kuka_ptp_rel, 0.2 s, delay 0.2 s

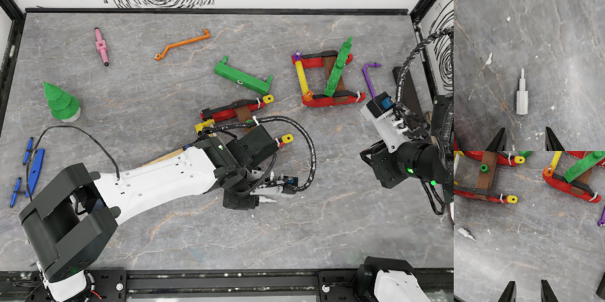R joints -7 59 61 -66 -18 -33, 235 -276 214, 45 27 -85, 51 -86 0, 23. L joints -57 111 76 -39 14 38, 194 -67 57, -6 -36 -93, -99 12 1, 34. Camera -7 5 853, 36 -2 -93, -1 -100 2

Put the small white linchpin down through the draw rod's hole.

R: PTP_REL {A1 0.00, A2 -0.03, A3 0.07, A4 0.02, A5 -0.05, A6 0.46}
R: GRIP(23.2)
L: PTP_REL {A1 -0.08, A2 0.18, A3 0.08, A4 0.08, A5 -0.14, A6 -0.01}
L: GRIP(35.0)
